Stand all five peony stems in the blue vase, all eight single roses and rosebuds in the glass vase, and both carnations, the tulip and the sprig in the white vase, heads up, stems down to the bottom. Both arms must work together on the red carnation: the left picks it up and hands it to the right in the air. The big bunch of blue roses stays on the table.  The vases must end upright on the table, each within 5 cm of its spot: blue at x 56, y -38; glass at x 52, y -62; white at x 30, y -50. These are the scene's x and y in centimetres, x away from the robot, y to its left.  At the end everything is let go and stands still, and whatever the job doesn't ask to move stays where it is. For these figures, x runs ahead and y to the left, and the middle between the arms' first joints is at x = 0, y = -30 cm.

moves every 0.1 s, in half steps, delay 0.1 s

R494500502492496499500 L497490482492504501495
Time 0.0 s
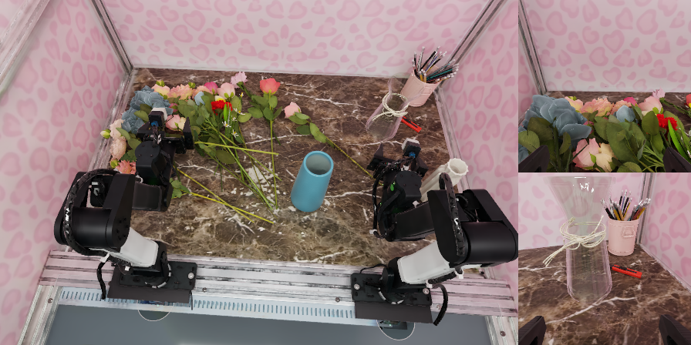C563 R600692366533517593594502466092 L441678386502508600600506498092

R486500505486490497500 L493480466484508503495
R479498510478484496491 L492464442474514506488
R473494516471478492491 L488468429462518507490
R473502516469478492495 L495496436456520507495
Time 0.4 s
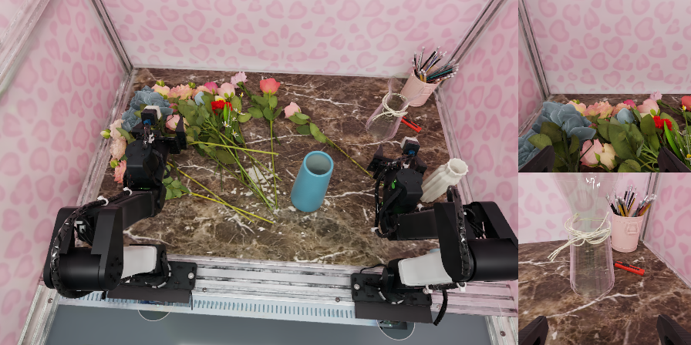C563 R599691367530522593595500469086 L439670380503509600600507496081

R469514512461476491494 L501510438446522506490
R469524508457476491494 L505522431438524507490
R472520506461478491500 L505520431444522504495
R472514504461476491493 L504502423448524504491
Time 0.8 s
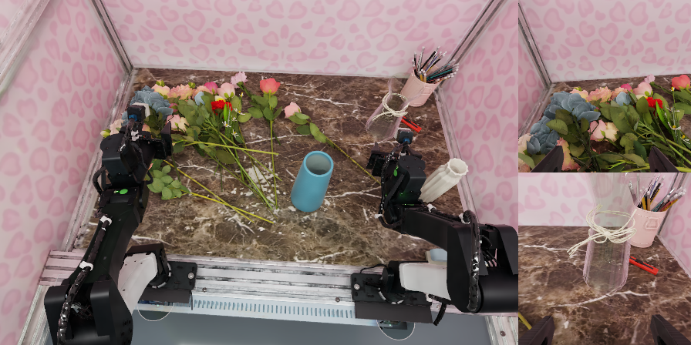C563 R594691369520537591598492482079 L435663370509528595599510487069

R470514504461476491493 L506502417448526504491
R472508504465478493500 L506500423452524504494
R472502504465476493493 L509490415454528504490
R470502502463476491494 L511486409454530502490
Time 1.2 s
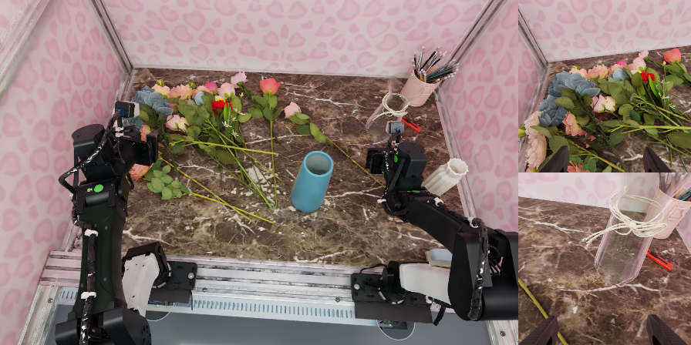C563 R591692370513550586599487492071 L433660362514546588597510479058

R472500502467476493500 L512486417458526501495
R468502502463474491494 L517480412458528499492
R464514501457470491494 L519488408454530498492
R458514501451468490490 L513486415460526497493
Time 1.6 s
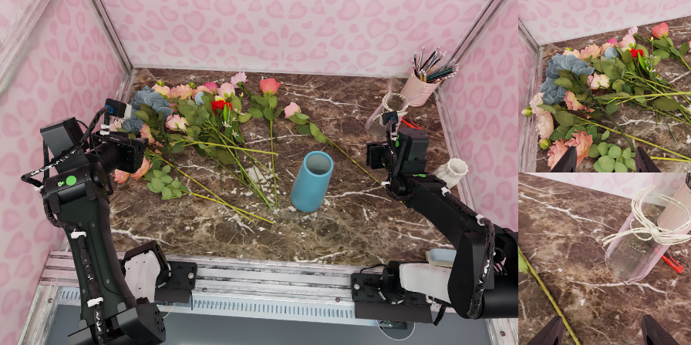C563 R588691372507561579599483504063 L431653352518561577595510470046

R456510499449466490493 L520488424468524497500
R454512496447464490490 L530500444477520494500
R455514489447464490494 L529502462485516493500
R457516485445464490491 L524498476493512492500
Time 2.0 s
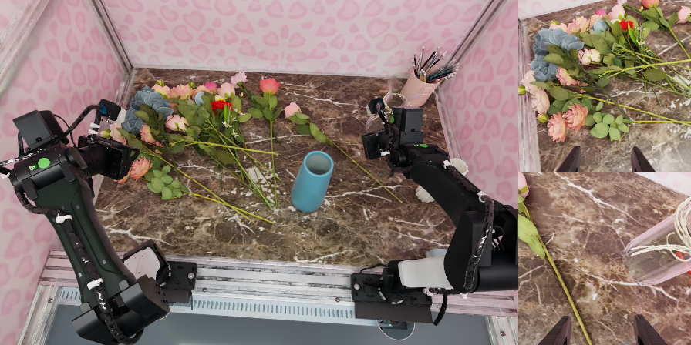C563 R581691376499578562595482525049 L430653343523573564592504461041

R456514481445464490494 L517494487500508494500
R458512481445464490490 L515490493502504494500
R458510479445464490493 L514488495504504494500
R460512477443464490491 L510490497502502494500
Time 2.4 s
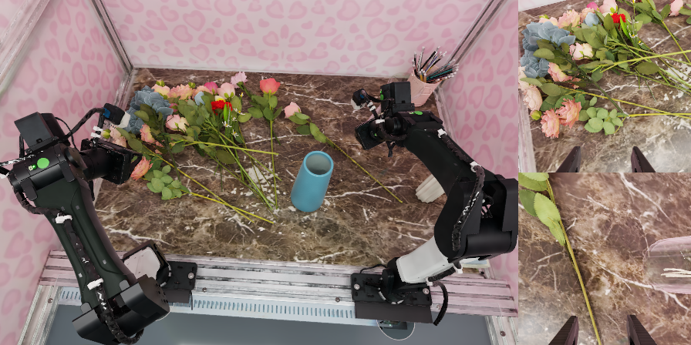C563 R576691378495589545590484541039 L432653342525574562591503459041

R460512475443464490494 L508490497
R460530479443464490491 L504496500
R461548483443466490494
R471562484453474494500
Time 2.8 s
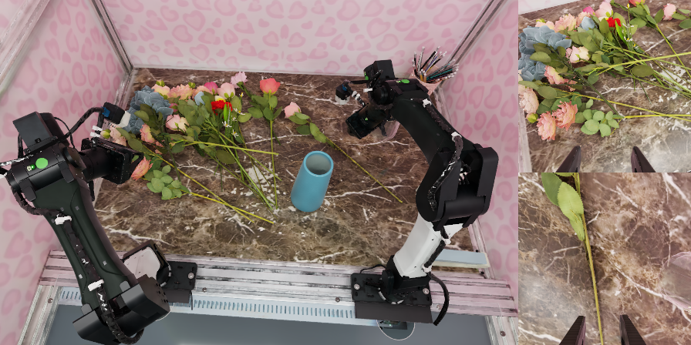C563 R570693381495597524581490557028 L433652341528573563591502458041

R480562481466482497500
R490550481478490498500
R491534491488492501500
R490530497490494501500
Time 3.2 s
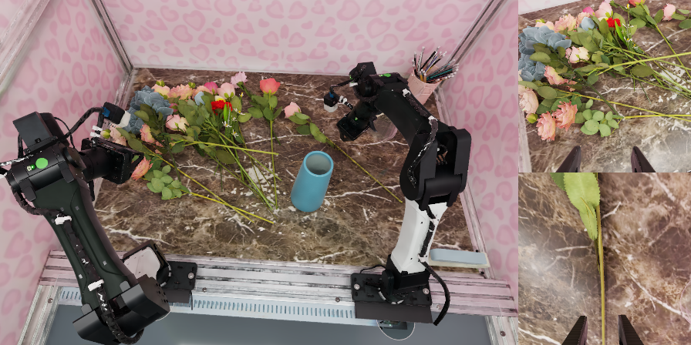C563 R568702381496599510577497564026 L433652341528573563591502458041

R490524497492494501500
R490524497492496501500
R490520497494496502500
R490520499494496502500
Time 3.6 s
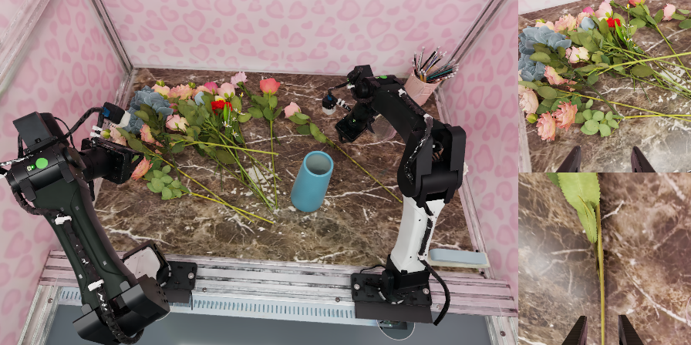C563 R568705382497600508576497564026 L433652341528573563591502458041

R490524497494496502500
R492528495492496501500
R491524493492496501500
R491520489490496501500
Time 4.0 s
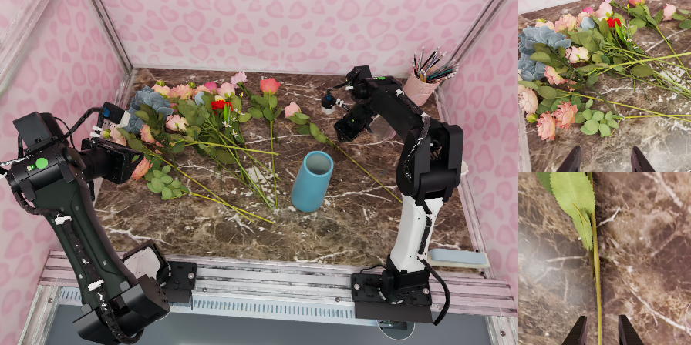C563 R568707384496599509576497564026 L433652341528573563591501458041

R493516487492496501500
R493512487492496501500
R493510485492496501500
R493510483490496501500
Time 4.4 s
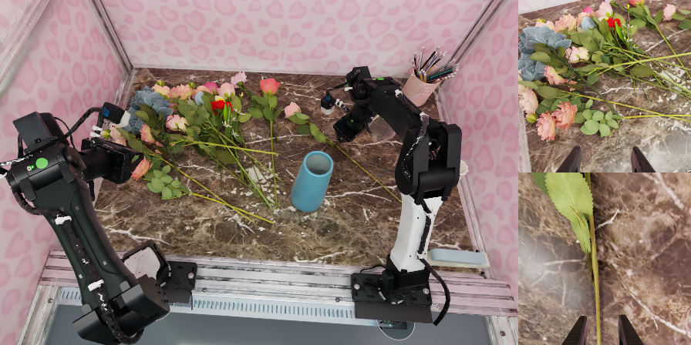C563 R568708384496599510576497564026 L433652341528573563591501458041

R493510485492496501500
R495508486492496501500
R497504490
R500502494
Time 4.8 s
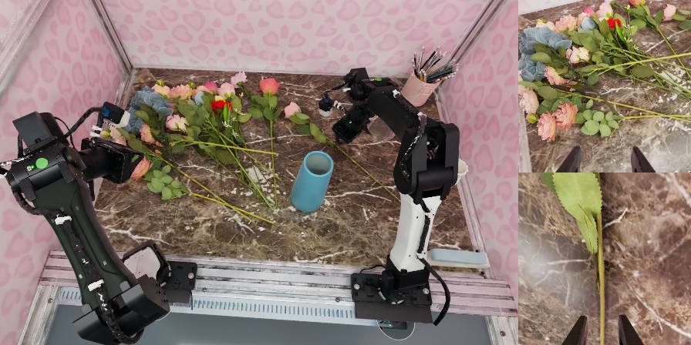C563 R567709383496600507575498566026 L433651342528573563591502458041

hold
hold
R500496502
R500496504
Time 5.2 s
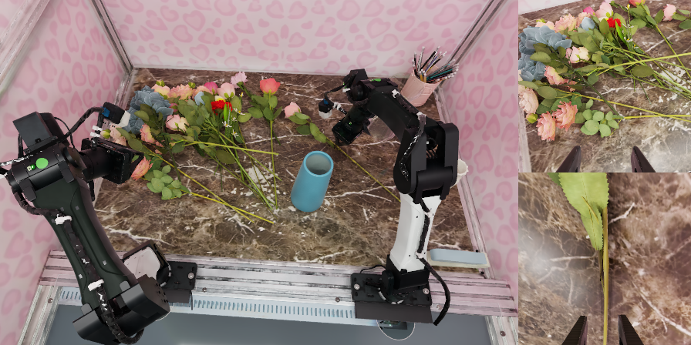C563 R567710382496600505575500566026 L433652342528573563591501458041

R500496504
R500496504
R500496504
R500496504
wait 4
R502512500
R502524500
R502538500498502498500
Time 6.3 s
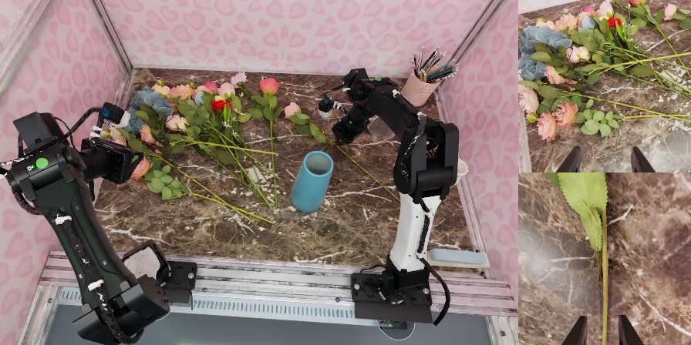C563 R566709382496600506575499566026 L433652342527573563591502458041

R502550498
R502554494
R504542494
R502532496
